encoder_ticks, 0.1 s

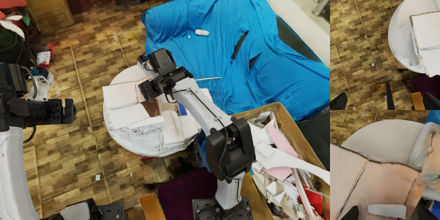R joints 25 110 95 -41 -9 -5, 439 8 353, 43 38 -82, 56 -82 -9, 74. L joints 13 78 97 -83 7 11, 283 274 488, 45 -1 -89, -1 -100 1, 95. Camera -10 -32 1044, 45 -1 -89, -5 -100 -1
2335,3303,3129,1585,1942,1992,74,2193,2939,3151,1107,2124,2179,95

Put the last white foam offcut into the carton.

2338,3306,3102,1624,1940,1990,73,2193,2939,3151,1107,2124,2179,95
